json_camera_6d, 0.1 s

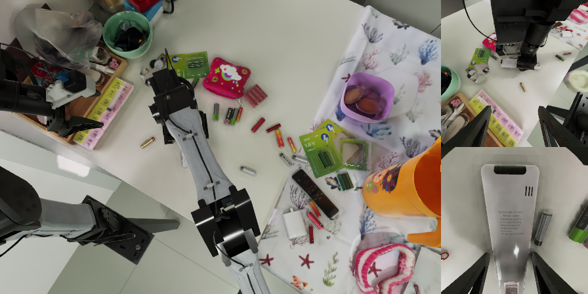R -90 -35 782, -1 19 98, 99 -13 3, 67. L -274 -83 621, 71 6 70, 18 95 -27, 73. Camera 758, 0 -26 -97
{"right": {"position": [-0.090, -0.035, 0.782], "rotation": [-0.130, -0.974, 0.186, 0.991, -0.127, 0.030], "gripper": 0.067}, "left": {"position": [-0.274, -0.083, 0.621], "rotation": [0.678, -0.319, -0.663, 0.183, 0.946, -0.268], "gripper": 0.073}}

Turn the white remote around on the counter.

{"right": {"position": [-0.089, -0.032, 0.783], "rotation": [-0.128, -0.973, 0.193, 0.992, -0.127, 0.022], "gripper": 0.066}, "left": {"position": [-0.273, -0.083, 0.621], "rotation": [0.676, -0.320, -0.664, 0.184, 0.946, -0.269], "gripper": 0.072}}
